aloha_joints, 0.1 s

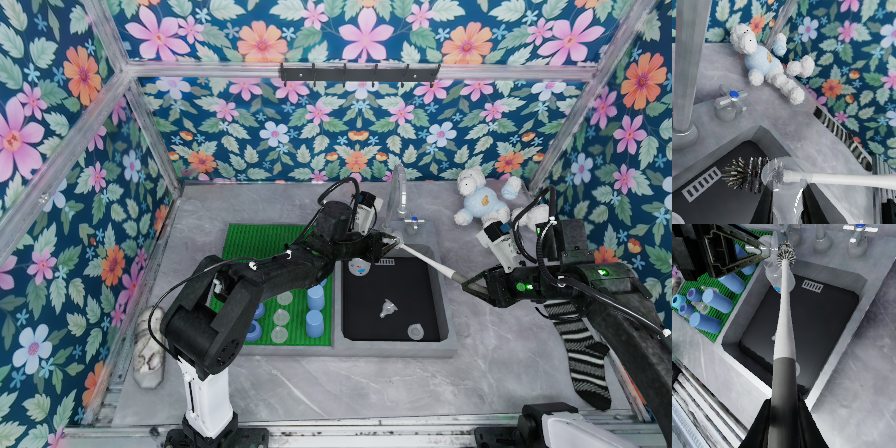R joints 4 60 58 -54 -33 -9, 248 -195 224, 39 57 -72, 48 -80 -37, 19. L joints -34 106 65 19 30 -24, 387 -54 184, 39 -86 -33, -67 -51 54, 18. Camera -116 86 856, 63 -2 -77, -1 -100 1
[-0.596, 1.841, 1.133, 0.339, 0.516, -0.413, 0.19, 0.065, 1.047, 1.004, -0.942, -0.580, -0.150, 0.19]

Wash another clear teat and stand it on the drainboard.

[-0.596, 1.841, 1.133, 0.339, 0.516, -0.413, 0.06, 0.042, 0.954, 1.016, -1.015, -0.575, -0.163, 0.00]
